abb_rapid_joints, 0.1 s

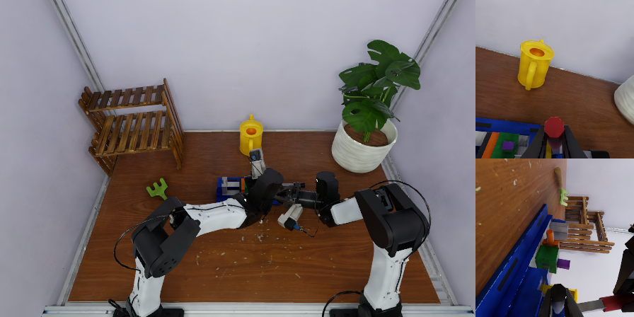R joints 13 113 43 45 -56 -115, 370 -72 79, 29 92 -25, 3 25 97, 13. L joints -50 113 72 18 -41 -34, 427 -34 165, 95 -12 -30, -2 -95 30, 16. Camera -108 43 882, 63 1 -78, 0 -100 -1
T_ROB_R: MoveAbsJ [12.8,113.0,42.8,44.6,-55.7,-114.6], vmax, fine, tool0;
T_ROB_R: g_MoveTo 12.8;
T_ROB_L: MoveAbsJ [-49.8,112.8,72.1,18.3,-40.7,-33.9], vmax, fine, tool0;
T_ROB_L: g_MoveTo 16.4;

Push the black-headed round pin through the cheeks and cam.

T_ROB_R: MoveAbsJ [12.1,113.9,43.4,45.8,-55.7,-115.3], vmax, fine, tool0;
T_ROB_R: g_MoveTo 10.6;
T_ROB_L: MoveAbsJ [-49.8,113.2,72.1,19.8,-41.7,-34.2], vmax, fine, tool0;
T_ROB_L: g_MoveTo 13.4;
